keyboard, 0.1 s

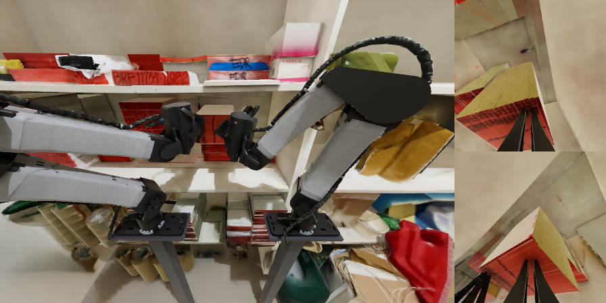R 3 169 525, -12 -10 99, 75 64 15, 10. L -117 156 529, 3 -2 100, 30 -95 -3, 10. Camera 413, 0 49 87, 100 0 0

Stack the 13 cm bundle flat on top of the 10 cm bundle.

R> d1 w4 e1 L> r1 w4 i1
